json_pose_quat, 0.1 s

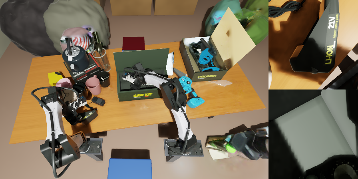R 419 21 21, 19 43 -88, 92 -39 1, 15. L 149 342 128, 12 -13 -98, -70 -71 1, 91. Camera -190 -26 978, 52 3 -85, 2 -100 -2
{"right": {"position": [0.419, 0.021, 0.021], "rotation": [0.131, -0.806, -0.539, -0.208], "gripper": 0.015}, "left": {"position": [0.149, 0.342, 0.128], "rotation": [0.037, 0.922, -0.376, 0.083], "gripper": 0.091}}

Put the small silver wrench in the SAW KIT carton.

{"right": {"position": [0.419, 0.020, 0.025], "rotation": [0.121, -0.807, -0.539, -0.207], "gripper": 0.000}}
